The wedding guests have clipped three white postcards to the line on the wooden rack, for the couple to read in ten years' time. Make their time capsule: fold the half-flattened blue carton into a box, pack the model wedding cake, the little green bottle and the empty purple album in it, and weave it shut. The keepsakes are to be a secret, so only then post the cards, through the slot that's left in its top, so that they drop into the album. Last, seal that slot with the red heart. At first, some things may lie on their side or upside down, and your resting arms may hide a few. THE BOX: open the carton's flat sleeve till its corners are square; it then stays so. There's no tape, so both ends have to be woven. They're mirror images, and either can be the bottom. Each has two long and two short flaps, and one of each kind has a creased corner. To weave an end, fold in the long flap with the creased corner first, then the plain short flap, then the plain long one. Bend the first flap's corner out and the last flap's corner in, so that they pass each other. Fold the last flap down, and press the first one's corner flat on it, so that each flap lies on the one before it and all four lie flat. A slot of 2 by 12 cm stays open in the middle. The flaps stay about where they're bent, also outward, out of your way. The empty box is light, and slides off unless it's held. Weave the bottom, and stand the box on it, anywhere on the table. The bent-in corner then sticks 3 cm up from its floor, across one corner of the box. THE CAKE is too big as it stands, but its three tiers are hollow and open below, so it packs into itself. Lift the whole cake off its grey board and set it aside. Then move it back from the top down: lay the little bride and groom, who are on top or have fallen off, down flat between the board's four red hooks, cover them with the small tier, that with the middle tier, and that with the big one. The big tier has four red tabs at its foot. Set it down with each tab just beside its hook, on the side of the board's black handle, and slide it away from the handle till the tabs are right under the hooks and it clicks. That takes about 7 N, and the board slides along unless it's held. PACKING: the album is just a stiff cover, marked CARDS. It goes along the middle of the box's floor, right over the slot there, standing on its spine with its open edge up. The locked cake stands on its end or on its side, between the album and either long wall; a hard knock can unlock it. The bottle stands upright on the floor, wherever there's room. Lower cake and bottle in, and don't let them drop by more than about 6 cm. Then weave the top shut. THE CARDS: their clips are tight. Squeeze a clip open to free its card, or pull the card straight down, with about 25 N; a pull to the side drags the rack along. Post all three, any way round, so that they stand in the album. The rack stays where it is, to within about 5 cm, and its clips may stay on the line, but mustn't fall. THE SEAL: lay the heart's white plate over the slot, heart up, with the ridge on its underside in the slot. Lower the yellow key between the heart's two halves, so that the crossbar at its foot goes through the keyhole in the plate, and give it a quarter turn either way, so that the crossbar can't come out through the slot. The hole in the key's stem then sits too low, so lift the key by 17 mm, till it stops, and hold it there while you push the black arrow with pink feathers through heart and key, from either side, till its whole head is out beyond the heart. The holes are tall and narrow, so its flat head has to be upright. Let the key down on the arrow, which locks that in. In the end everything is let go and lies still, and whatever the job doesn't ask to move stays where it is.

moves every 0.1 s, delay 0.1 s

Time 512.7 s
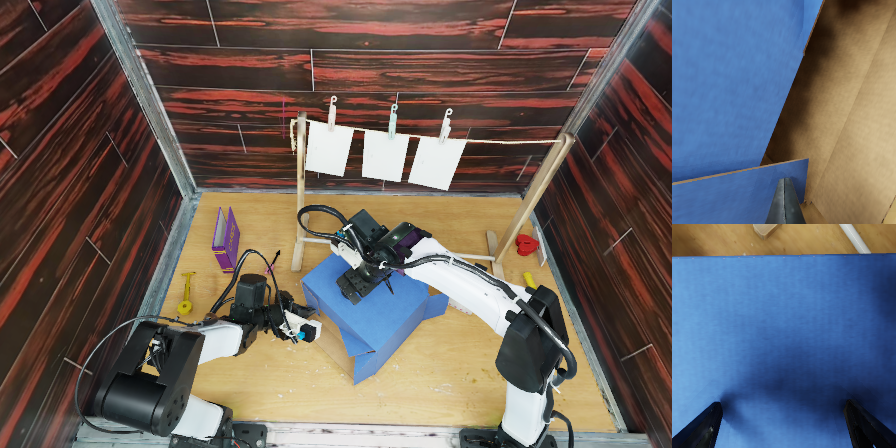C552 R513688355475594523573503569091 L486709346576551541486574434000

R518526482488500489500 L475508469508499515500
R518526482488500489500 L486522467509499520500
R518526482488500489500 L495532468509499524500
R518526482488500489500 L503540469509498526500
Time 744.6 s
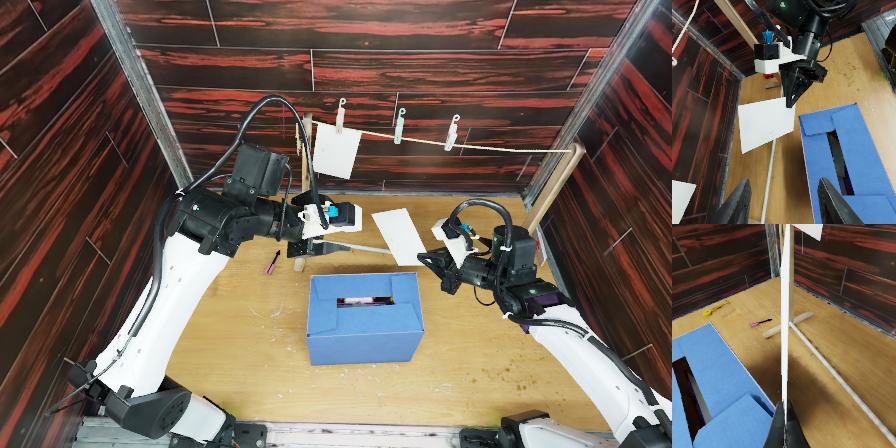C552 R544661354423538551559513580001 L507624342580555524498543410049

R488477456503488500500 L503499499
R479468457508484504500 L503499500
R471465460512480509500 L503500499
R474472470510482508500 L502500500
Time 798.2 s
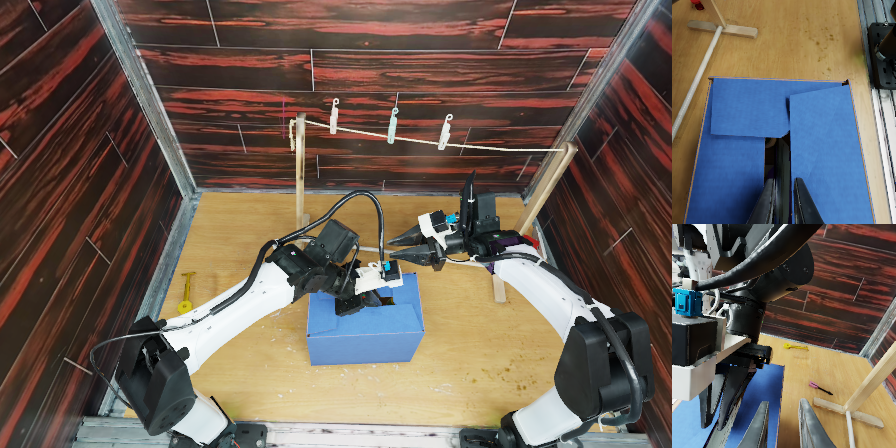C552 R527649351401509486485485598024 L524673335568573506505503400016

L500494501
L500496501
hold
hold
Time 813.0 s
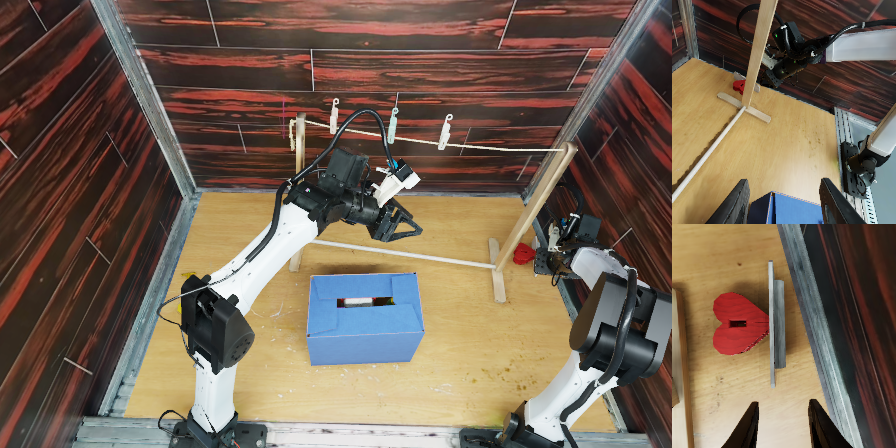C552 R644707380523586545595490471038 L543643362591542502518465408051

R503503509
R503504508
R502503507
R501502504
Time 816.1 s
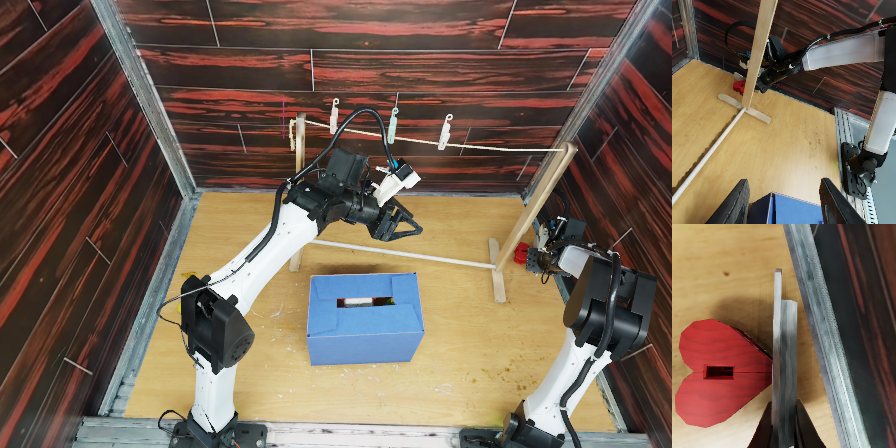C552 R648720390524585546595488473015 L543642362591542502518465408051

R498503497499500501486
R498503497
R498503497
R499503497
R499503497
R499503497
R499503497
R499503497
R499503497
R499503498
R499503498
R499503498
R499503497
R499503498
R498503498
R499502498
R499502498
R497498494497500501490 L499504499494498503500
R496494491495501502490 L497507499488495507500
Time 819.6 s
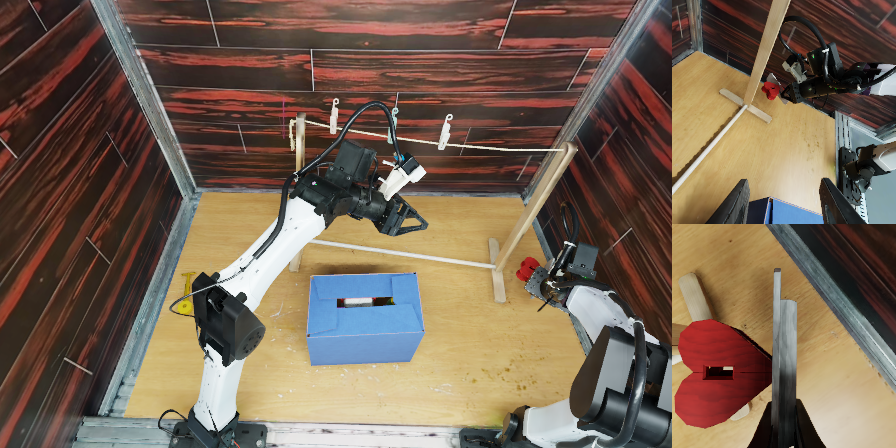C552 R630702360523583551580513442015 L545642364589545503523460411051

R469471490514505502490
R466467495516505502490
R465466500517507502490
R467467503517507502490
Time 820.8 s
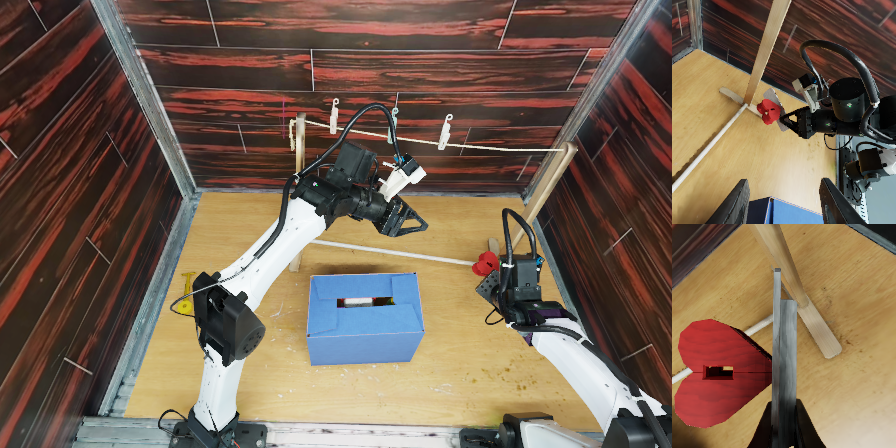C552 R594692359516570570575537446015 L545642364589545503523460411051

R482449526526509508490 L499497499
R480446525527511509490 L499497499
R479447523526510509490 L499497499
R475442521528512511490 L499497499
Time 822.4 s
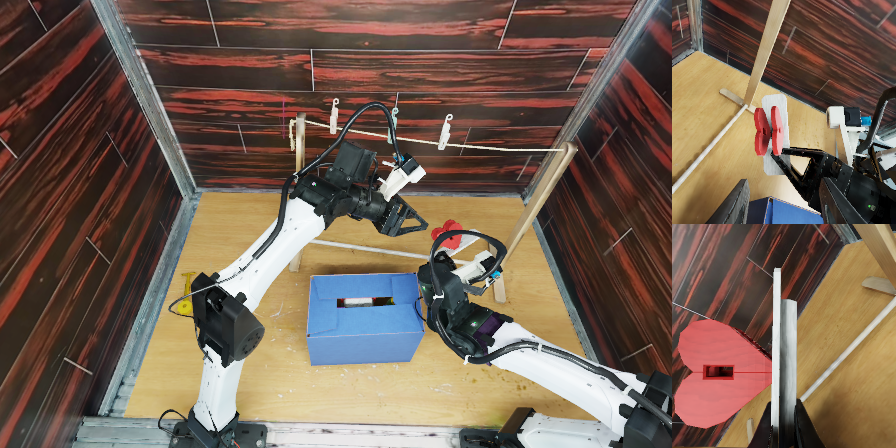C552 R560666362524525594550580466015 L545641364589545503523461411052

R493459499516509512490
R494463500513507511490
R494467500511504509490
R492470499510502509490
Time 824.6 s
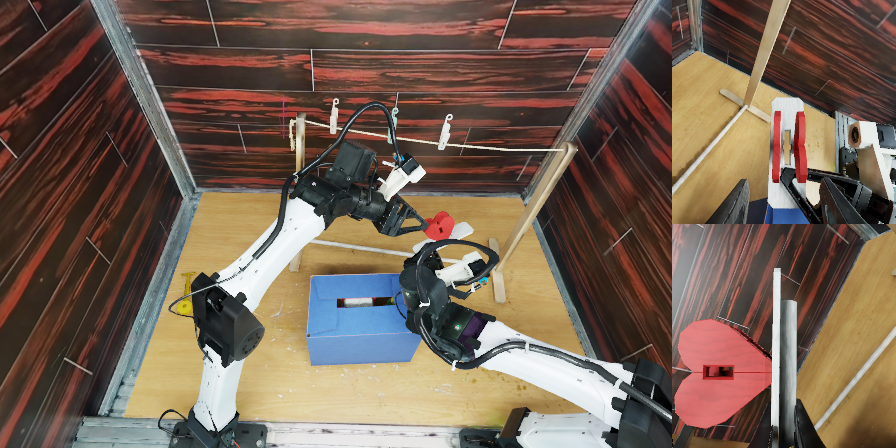C552 R552656360525514596540588476015 L545641364589545504523461411052

R499502500
R499502500
R500502500
R500502500
R500502500
hold
R500502500
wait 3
R500502500
hold
hold
L509501500501500499500
L517502499502501497500
L520503500503501497500
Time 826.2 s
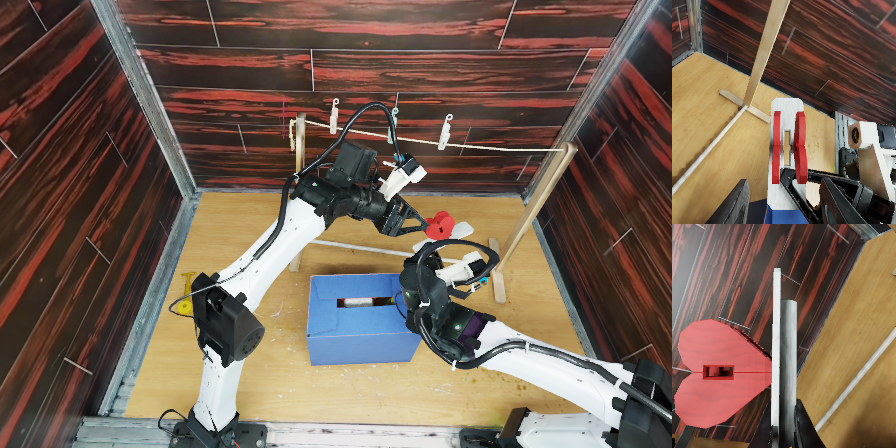C552 R552656360525514596540589476015 L547641363590544503522461410052

L519506503
L516507507
L513511510500497500500
L512511511500497501500
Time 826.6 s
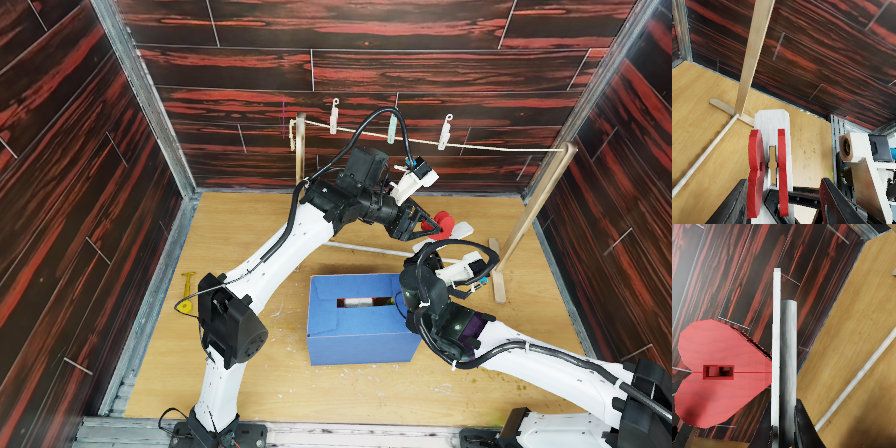C552 R552656360525514596540588476015 L552642361591541501518462410052

L509508510501497501500
L509507509501497501500
L509504509502497500500
L510503509502497500500
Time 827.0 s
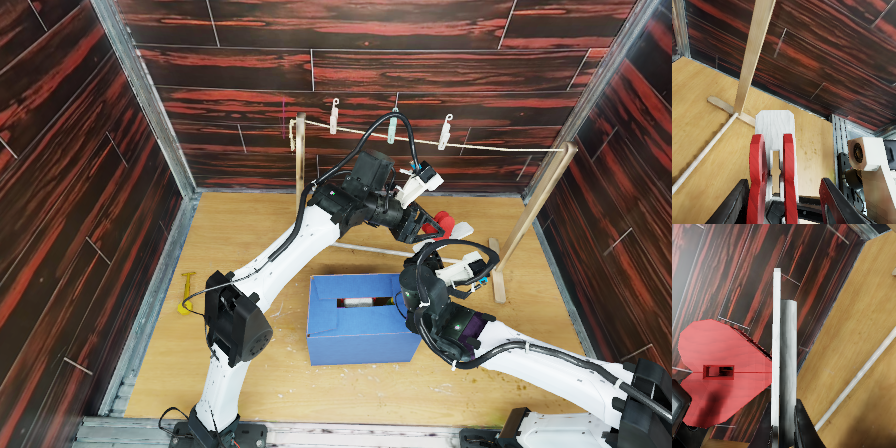C552 R552656360525514596540588476015 L554644362591542501519461410052

L508502509502497500500
L506502509502497500500
L503501509501497500500
L502500509502497500500
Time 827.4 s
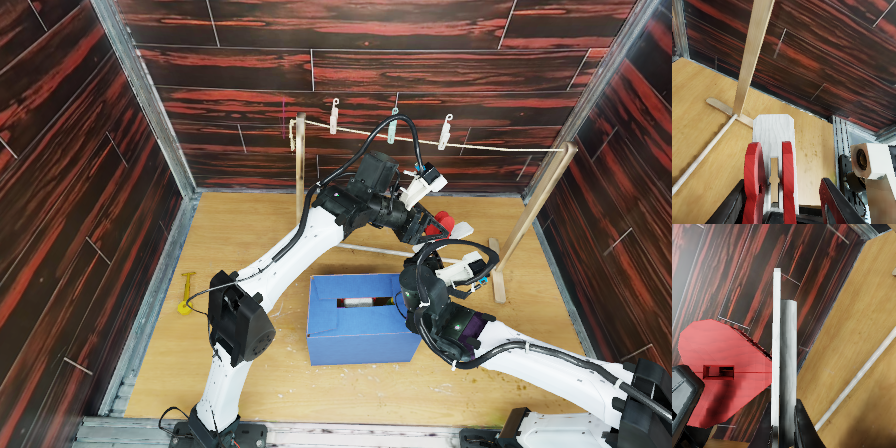C552 R552656360525514596540588476015 L556644362591542501519461410052

L502501509501497501492
L502501509501497501492
L502502507501498501484
L500503504500498501484
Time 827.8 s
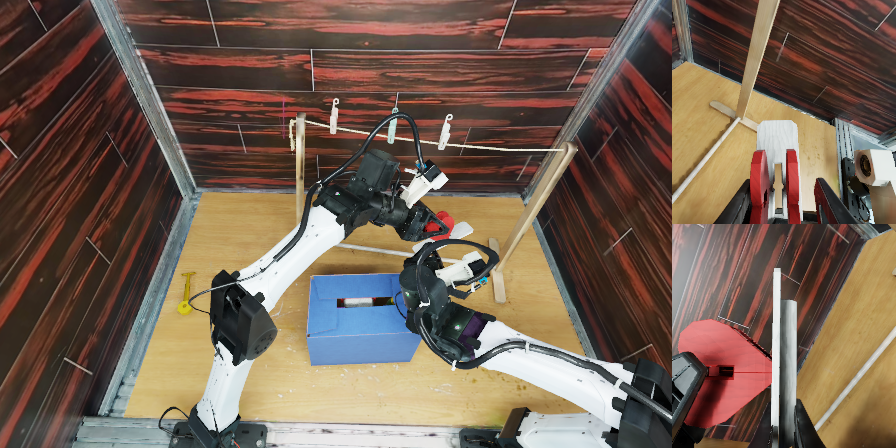C552 R552656360525514596540588476015 L557644363591541503520463410039

L499502502500499501484
L499501500500500500484
L500500498499501500484
L500500498499501500492
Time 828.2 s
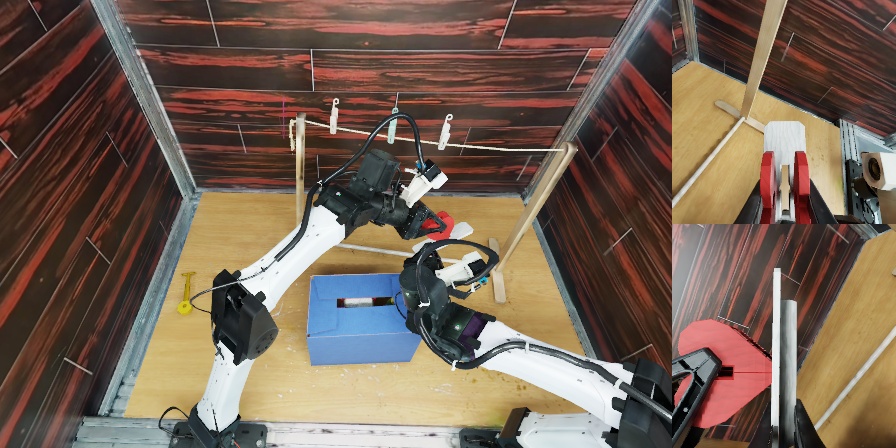C552 R552656360525514596540588476015 L557645364591542505522463410027

L500500498499501500492
L500500498499501500492
hold
hold
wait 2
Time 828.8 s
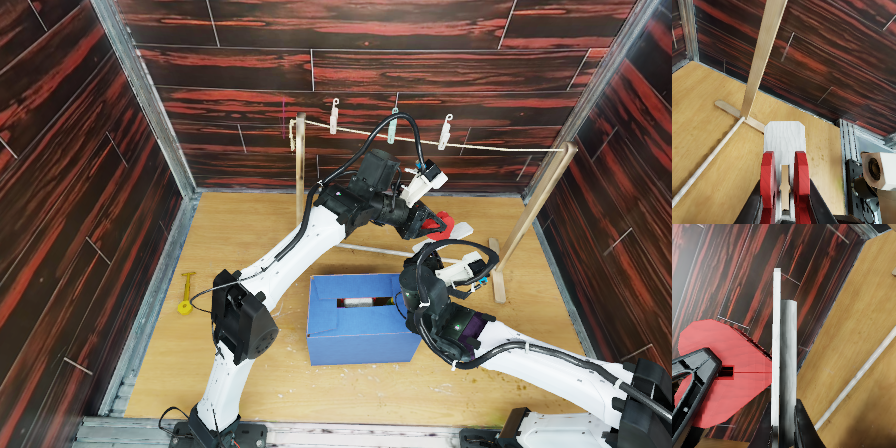C552 R552656360525514596540588476015 L557645364590542505522463410027

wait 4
R500500500500500500522
R500500500500500500522
R500500500500500500518
L500499503
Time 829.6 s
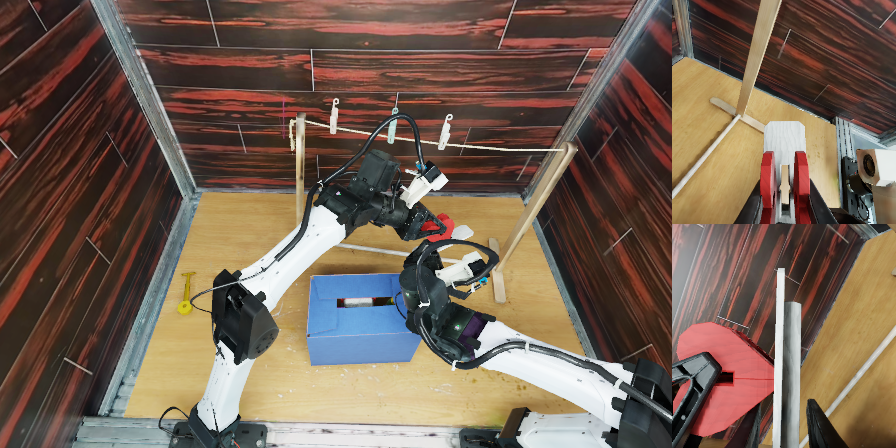C552 R552656360525515596540588476035 L557645363590543502521461410027

L500498504
L500498504
R500500500500500500505 L500498504
R500500500500500500505 L500498504
R502501492500502499500 L499500503
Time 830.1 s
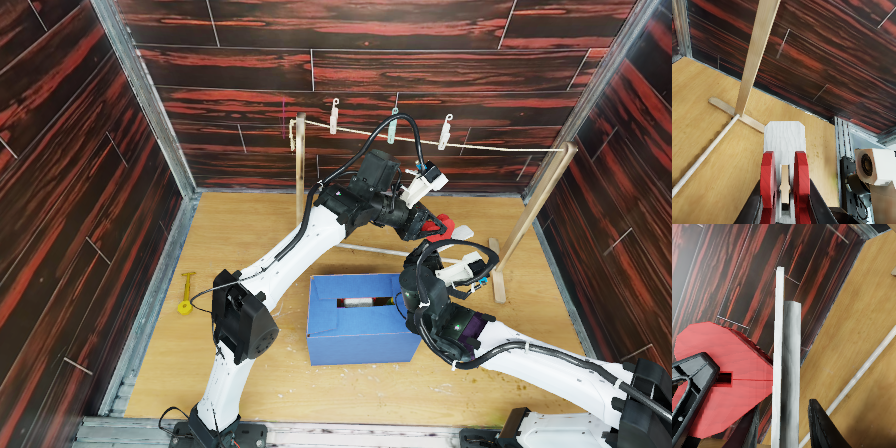C552 R552656360525515596540588476040 L557645363591542502520461410027

R504502484499504498500 L497501503503499501490
R504500473499505498500 L493503502503500502490
R505496465500505498500 L490504501504501503490
R506487469501504500500 L484506500504502504490
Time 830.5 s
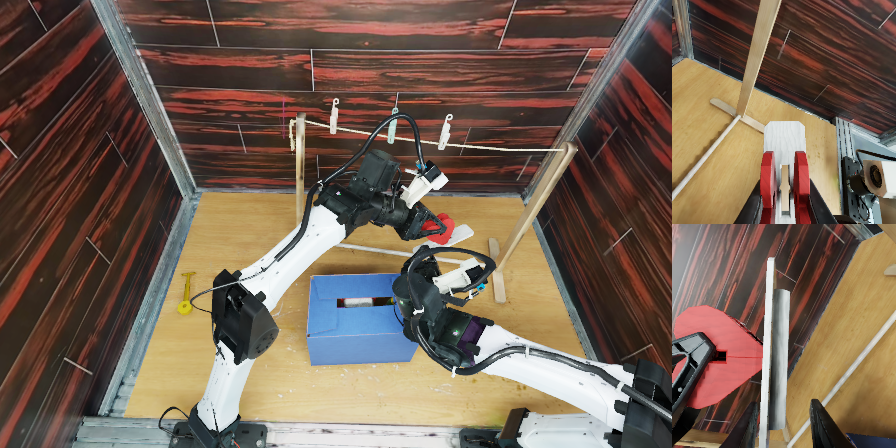C552 R550658354525516595543587474040 L557645363590543503520462410027

R507480477502504501500 L478507500505502505490
R514476488502506501500 L470508499506503506490
R519476495503508501500 L464505495507504507490
R524476500502509500500 L457499486509506508490
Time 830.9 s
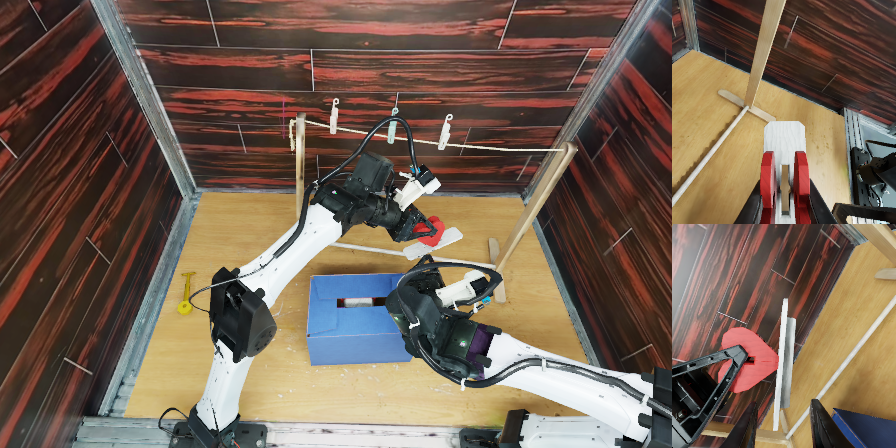C552 R552654349527516595542587473040 L551652366587549503522466409027

R527475503502510500500 L453494479512508508490
R523477504502509501500 L461491478511508506490
R520478504503508501500 L462493474511508507490
R517479506503507501500 L461499472510509508490
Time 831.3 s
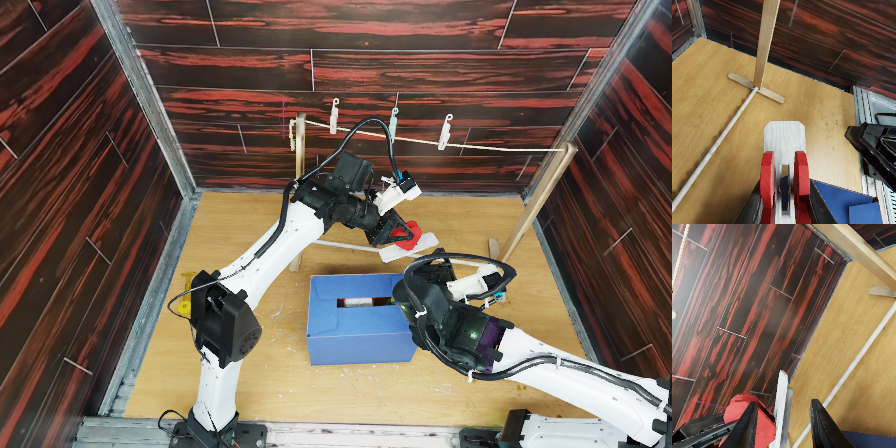C552 R557650351533516593540587471040 L539651363584554504520476405027

R517478508503507502500 L457504469509509510490
R516477509503507501500 L455504467510509511490
R514479508502506501500 L455503465510509511490
R512482508501505500500 L455503462510509511490
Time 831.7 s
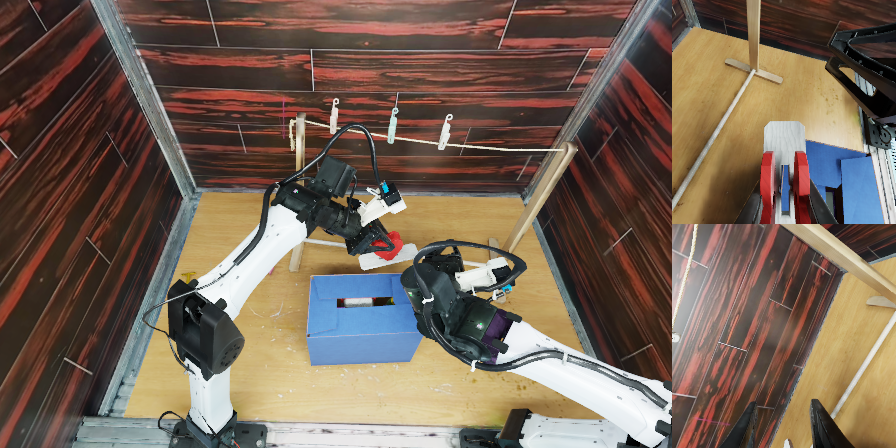C552 R562646353539515591536588470040 L528654356579562502514484402027

R508486506501504499500 L464502469508507509490
R505489505500503499500 L464503469508507509490
R503492505 L465505469507507510490
R504491505500503500500 L463508467506507510490
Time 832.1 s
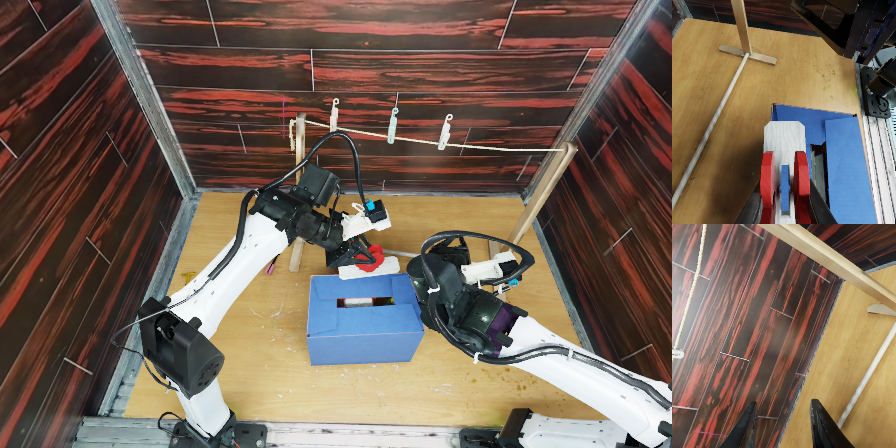C552 R564643355542515590535588469040 L518655348574568502509493401027

R504492504 L465506469506507509490
R501493503 L474503477505505507490
R501495502 L478504480504504505490
R500495502 L480505482504503504490
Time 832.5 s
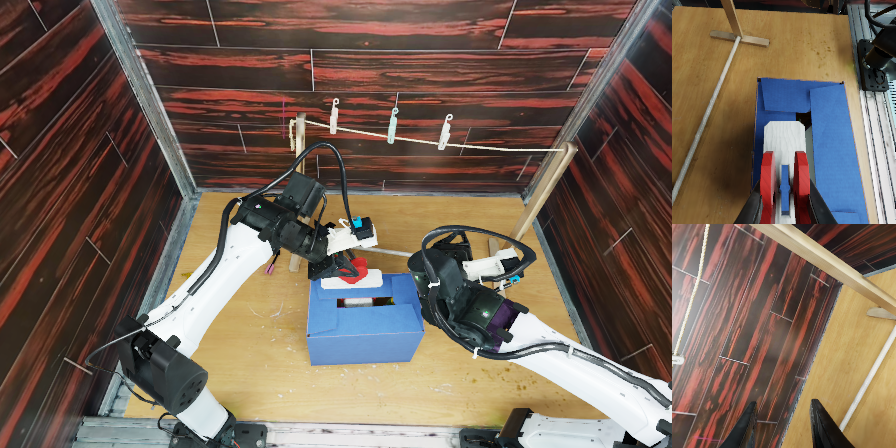C552 R565643355543515589535588468040 L511655343570572503504500400027

R500495502 L479506481503503504490
R500495501 L481503483504502503490
R500496501 L483501485504502502490
R500497500 L485503485502502502490
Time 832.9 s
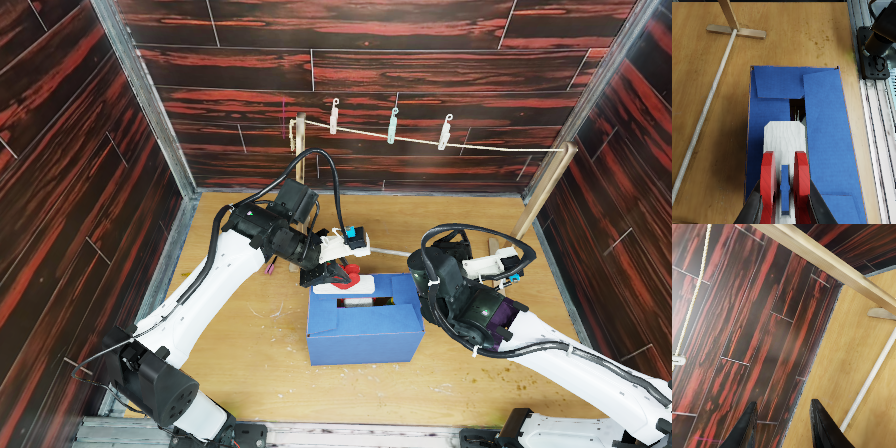C552 R565642356543515589535588468040 L507657340568573504503502400027

R500499500 L487504487
L488505487500501502490
L489506486
L490503488
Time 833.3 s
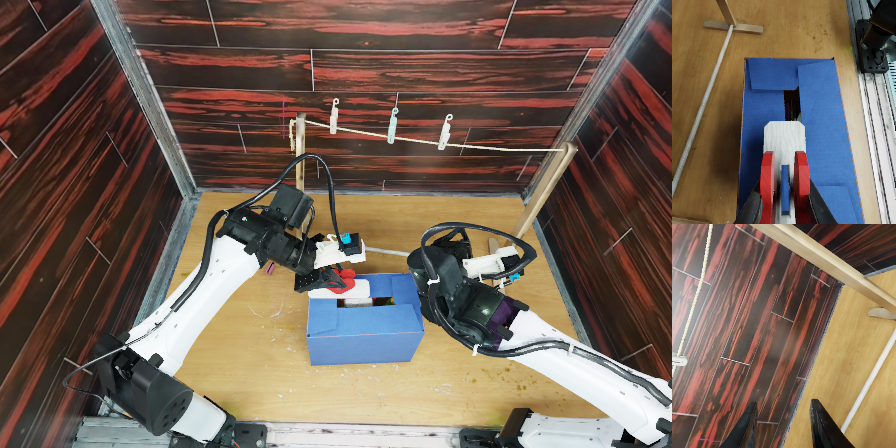C552 R565641356543515589534588468040 L505659338567574503502503400027

L492501490
L493499492
L493499493
L493499493
L493499493
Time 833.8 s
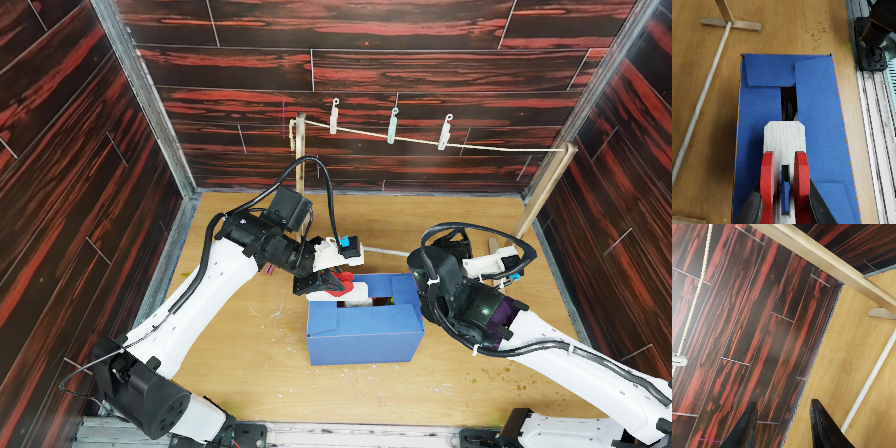C552 R565641356543515589534588468040 L505659338567574504502503400027

L495499493
L496500494
L498502496
L499503498
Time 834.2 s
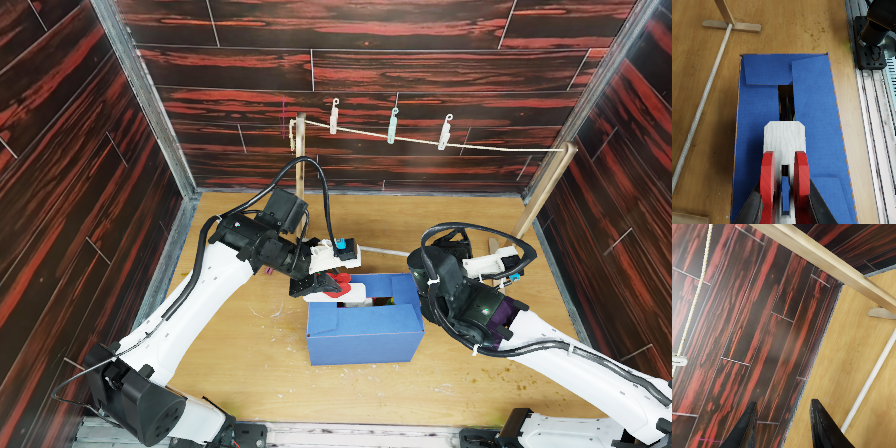C552 R565641356543515589534588468040 L503658336567574504502504400027

L499502499
hold
hold
hold
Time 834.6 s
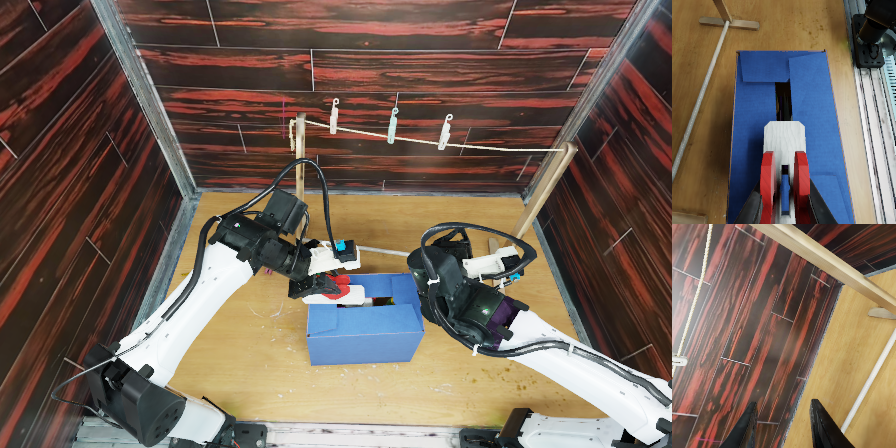C552 R565641356543515589534588468040 L503659336567574503502503400027

L515505502499499499490
L529510503
L537512503
L540513504499498498490
L537512508500496498490
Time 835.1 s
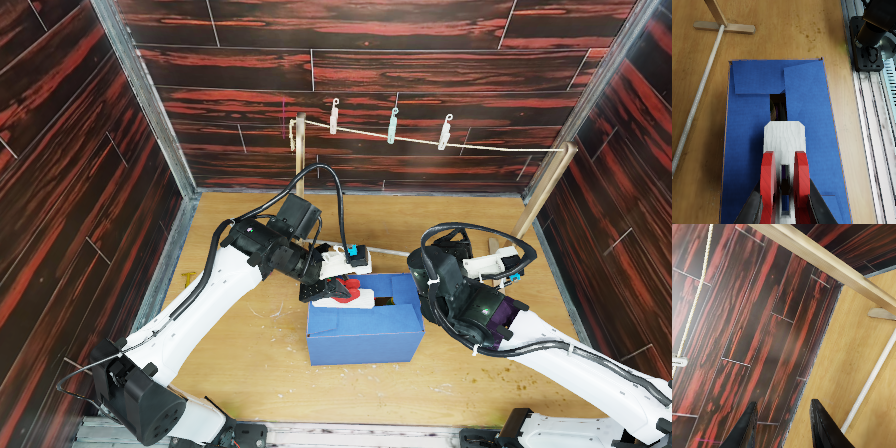C552 R565641356544515589534588468040 L511661334567574502499503400027

L533511509500495497490
L528507509500495497490
L522509508500495498490
L518510508500496498490
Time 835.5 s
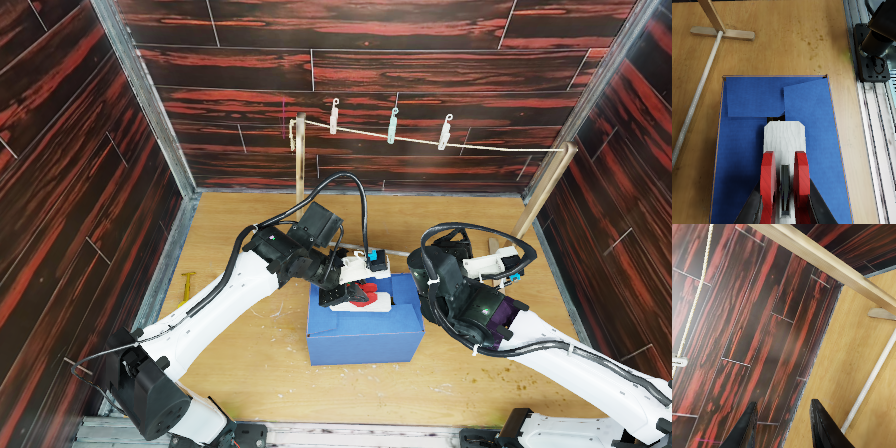C552 R565641356544515589534588468040 L518664334568573504502504400027

L514510506500497499490
L510509505501498498490
L507509503
L504510504501498499490
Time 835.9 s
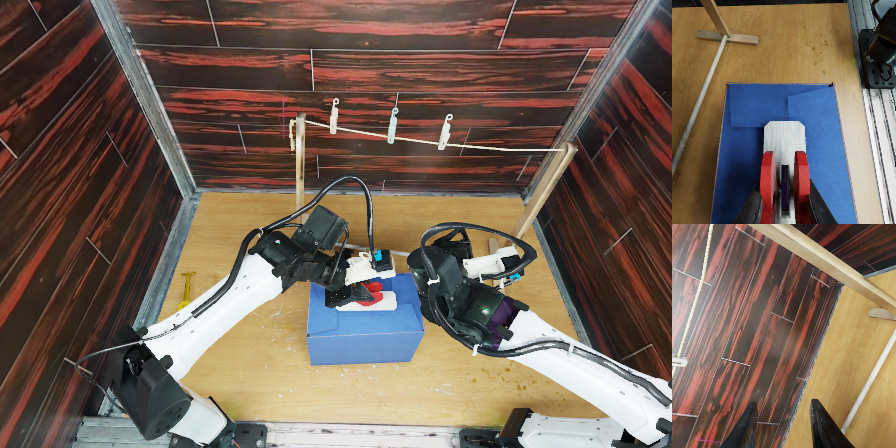C552 R565641356544515589534588468040 L520666335569572506503505400027

L503507505
L502505506500497499490
L502505505500497499490
L502504504
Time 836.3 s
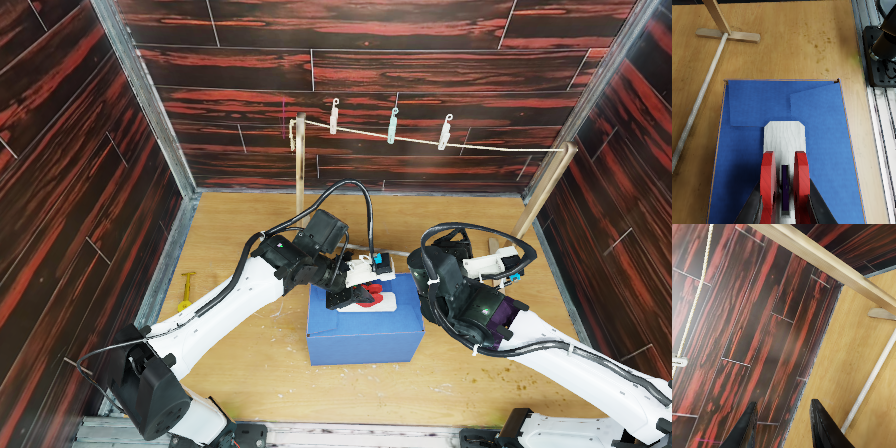C552 R565641356544515589534588468040 L520667336569572506504505400027

L501504503
L501504503
L501504503
L500505501499498501490
L499507500499499502490
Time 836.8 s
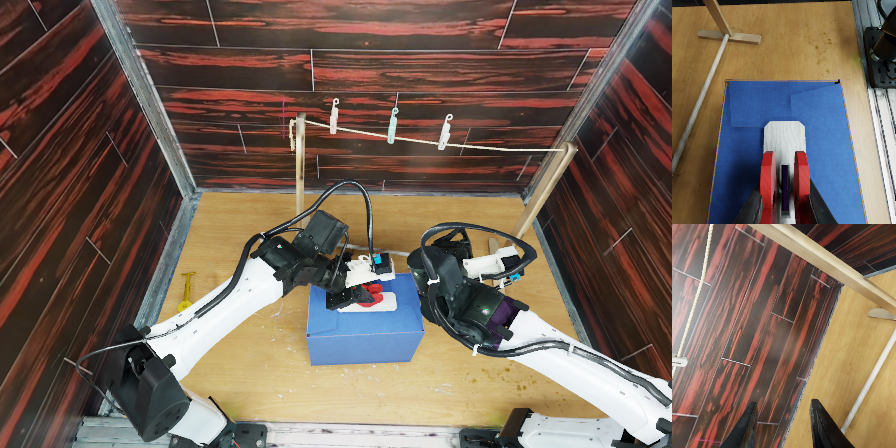C552 R565641356544515589534588468040 L520668336570571507504506400027

L498507500
L498507500
L499507500
L499507500
L499507500
L499506500
L499506500
L499506500
L499506500
L499506499
L499505500
L499505500
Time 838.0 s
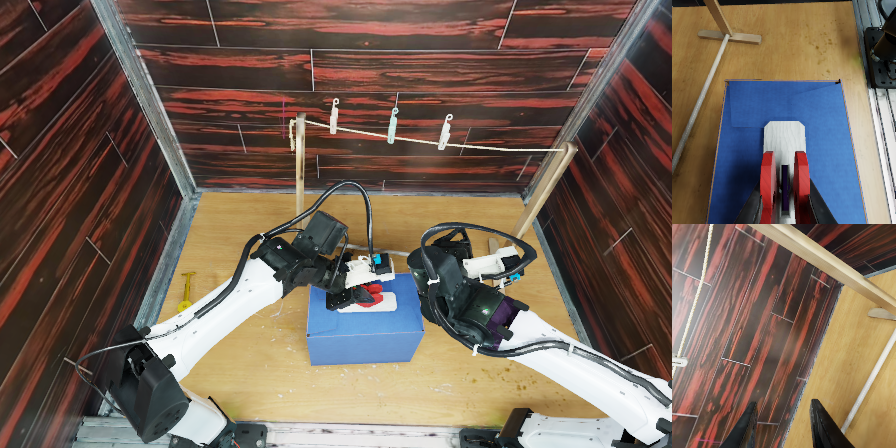C552 R565641356544515589534588468040 L520668336570571507504506400027

L498504500
L498504500
L498504500
L499504500
L499503500
L499503500
L498503500
L499503500499500501522
L499503500499500501522
L501500499499500500515
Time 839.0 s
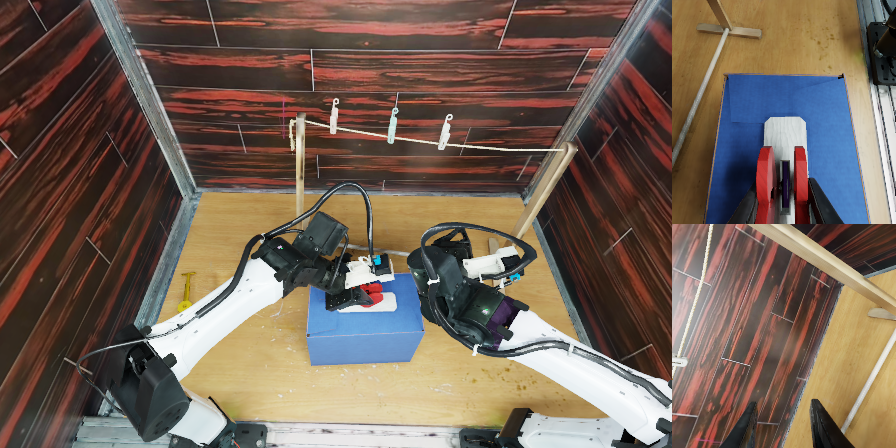C552 R565641356544515589534588468040 L518673336565576506506503400047

L506485500502502495500
L508479501504502492500
L508479501504502492500
L508479501504502492500
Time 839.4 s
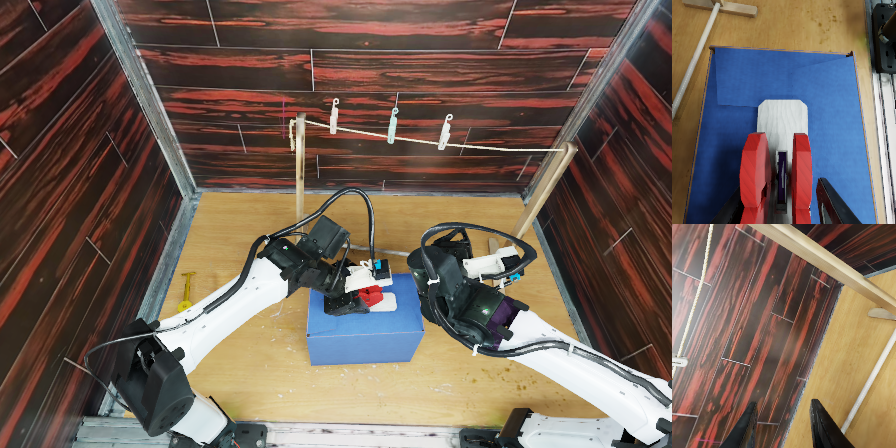C552 R565641356544515589534588468040 L518674336564577505506502400047

L506481500504502493500
L504485501503501495500
L503492500502501497500
L501498500
